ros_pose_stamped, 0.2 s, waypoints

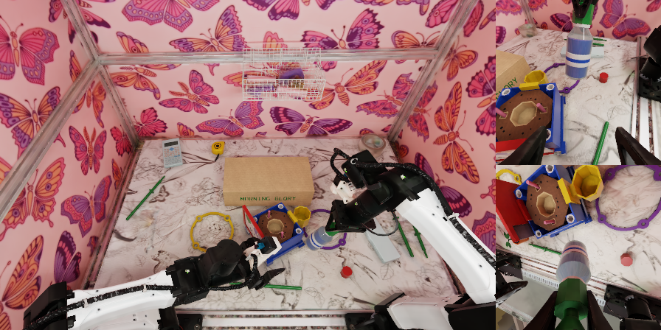R 192 -155 230, 4 35 -94, 6 -94 -34, 29. L 136 1 172, 36 -84 -40, -93 -37 -5, 68. Camera -128 62 880, 64 1 -77, 0 -100 -1
right_pose: {position: {x: 0.1915, y: -0.1548, z: 0.2297}, orientation: {x: -0.984, y: -0.025, z: -0.026, w: 0.175}}
right_gripper: {position: 0.0288}
left_pose: {position: {x: 0.1361, y: 0.0012, z: 0.1725}, orientation: {x: 0.687, y: -0.478, z: 0.464, w: 0.290}}
left_gripper: {position: 0.0683}

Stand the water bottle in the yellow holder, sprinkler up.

right_pose: {position: {x: 0.2238, y: -0.1488, z: 0.2349}, orientation: {x: -0.986, y: -0.095, z: -0.052, w: 0.129}}
right_gripper: {position: 0.0000}
left_pose: {position: {x: 0.1466, y: 0.0535, z: 0.1845}, orientation: {x: 0.734, y: -0.481, z: 0.424, w: 0.224}}
left_gripper: {position: 0.0684}
